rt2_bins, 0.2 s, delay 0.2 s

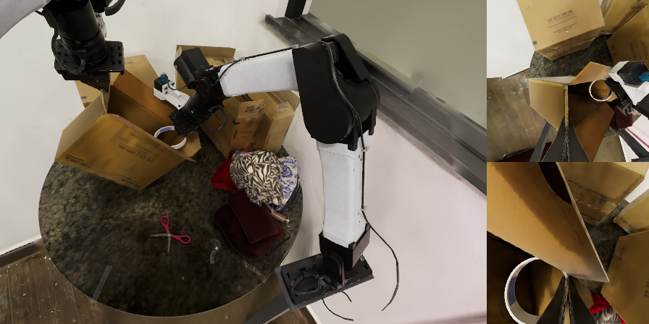R 450 -74 182, 39 34 -86, 64 -77 -1, 6. L 428 73 339, 32 -2 -95, -9 -100 -1, 2. Camera -65 -1 673, 56 -33 -76, -32 -93 16

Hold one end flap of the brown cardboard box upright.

0 128 128 128 127 127 127 194 128 128 128 128 128 128 255
